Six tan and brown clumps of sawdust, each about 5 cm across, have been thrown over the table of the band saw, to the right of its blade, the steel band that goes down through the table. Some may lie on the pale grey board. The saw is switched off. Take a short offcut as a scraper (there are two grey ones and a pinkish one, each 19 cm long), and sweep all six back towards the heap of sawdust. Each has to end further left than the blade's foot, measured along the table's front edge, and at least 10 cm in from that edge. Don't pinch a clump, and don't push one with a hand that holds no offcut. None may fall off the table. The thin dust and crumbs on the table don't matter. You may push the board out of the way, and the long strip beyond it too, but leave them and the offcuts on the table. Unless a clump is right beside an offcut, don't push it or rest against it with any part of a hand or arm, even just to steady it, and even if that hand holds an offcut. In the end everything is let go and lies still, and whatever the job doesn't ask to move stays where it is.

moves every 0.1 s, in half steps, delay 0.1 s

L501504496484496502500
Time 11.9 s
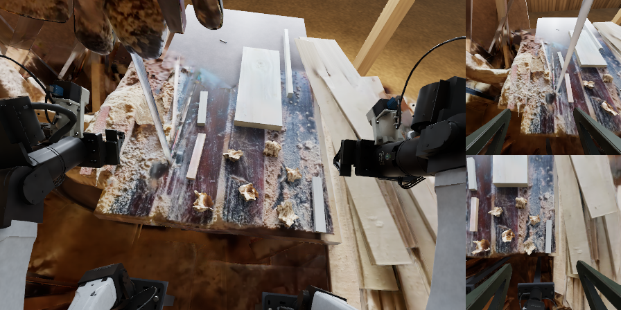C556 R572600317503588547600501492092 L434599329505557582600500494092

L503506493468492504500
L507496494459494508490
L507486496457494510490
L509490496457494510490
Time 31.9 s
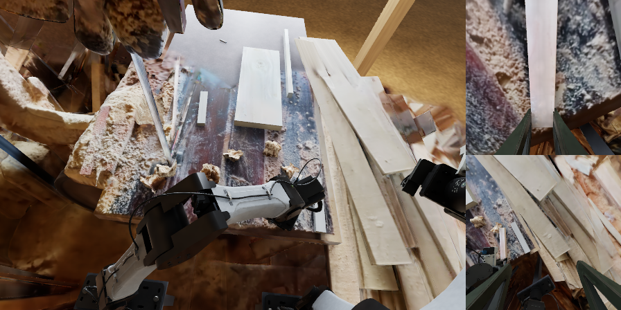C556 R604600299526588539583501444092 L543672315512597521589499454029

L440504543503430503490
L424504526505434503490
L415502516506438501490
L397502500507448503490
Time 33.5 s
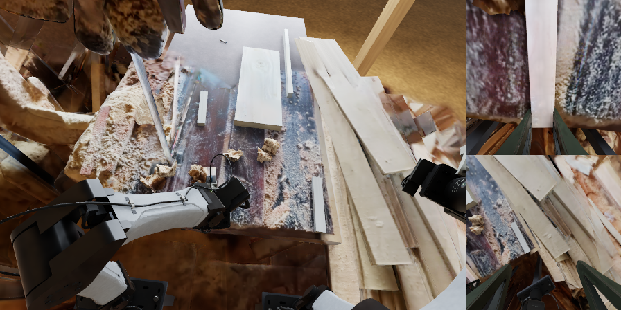C556 R604600299526588539583501444092 L490673308501597524600498506028

L403508472501518504490
L402510470499520504490
L399512464495522505490
L410512468497522505490
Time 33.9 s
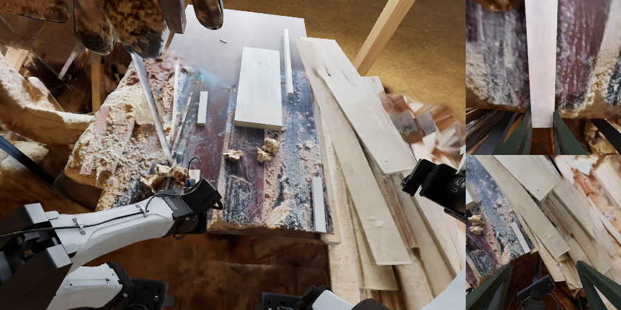C556 R604600299526588539583501444092 L473673304502597524600498501028

L424510473499524504490
L435510476499524504490
L440512479499524502490
L440512479499522502490
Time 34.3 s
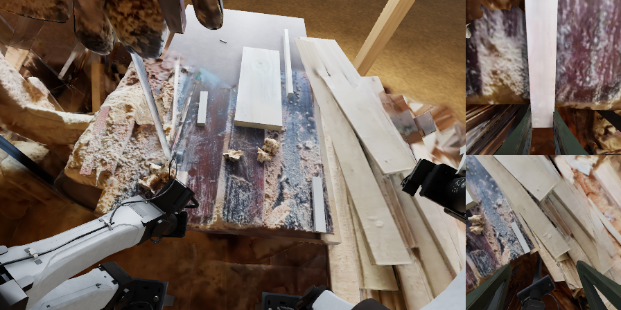C556 R604600299526588539583501444092 L462672303504597525600497496029

L442514479499520502490
L460512481499514502490
L479512482497510503490
L495500495503504503490
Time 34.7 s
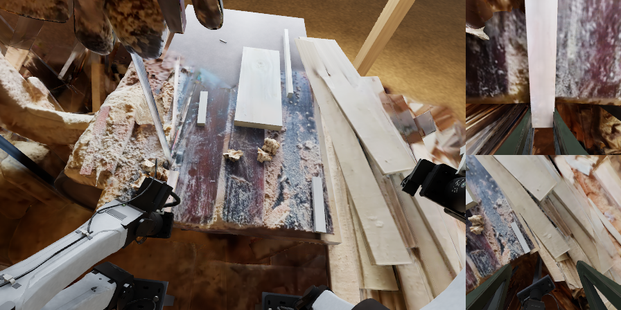C556 R604600299526588539583501444092 L457672303504597525600498492028

L502488510509500502490
L513458509507502503490
L520428508507508503490
L509402512510528498490
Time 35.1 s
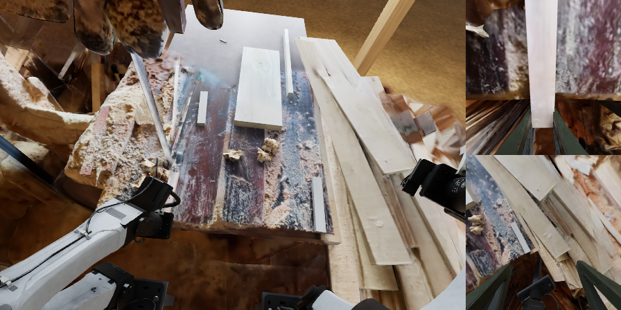C556 R604600299526588539583501444092 L458666302504597523599499489028

L493392514513546495490
L467438502509568496490
L456484490508582498490
L447498494509590502490
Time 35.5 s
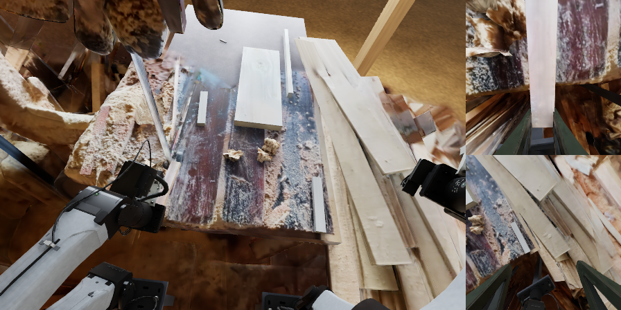C556 R604600299526588539583501444092 L450656303510596525595498469029

L446492507511594504490
L444494507511594504490
L441490512515594503490
L438492509515592503490
